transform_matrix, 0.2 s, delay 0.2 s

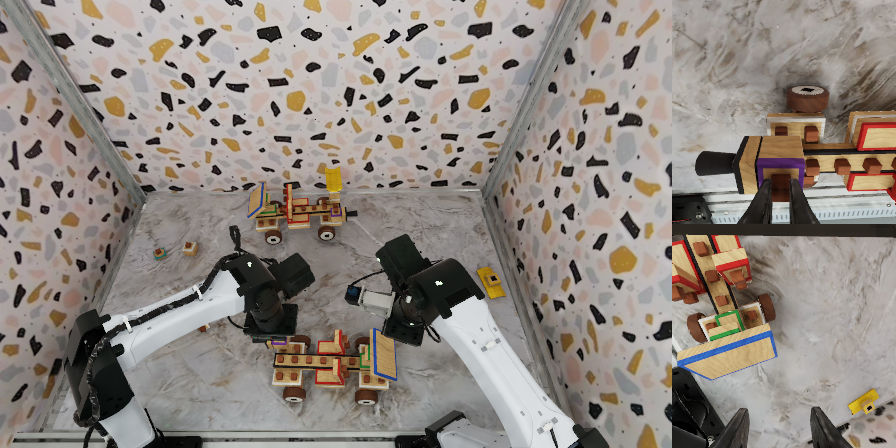R 194 -206 224, 24 11 -97, 93 -31 19, 45. L 207 41 135, 2 -2 -100, -6 -100 2, 13. Camera -118 -107 907, 63 2 -77, 0 -100 -3
right matrix: 0.275 0.932 0.237 0.194 0.946 -0.307 0.110 -0.206 0.175 0.194 -0.965 0.224; gripper: 0.045
left matrix: 0.998 -0.057 0.022 0.207 -0.056 -0.998 -0.021 0.041 0.023 0.020 -1.000 0.135; gripper: 0.013

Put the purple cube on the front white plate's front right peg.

right matrix: 0.274 0.932 0.239 0.194 0.946 -0.307 0.109 -0.206 0.175 0.196 -0.965 0.224
left matrix: 0.998 -0.056 0.016 0.207 -0.056 -0.998 -0.013 0.040 0.017 0.012 -1.000 0.124; gripper: 0.000
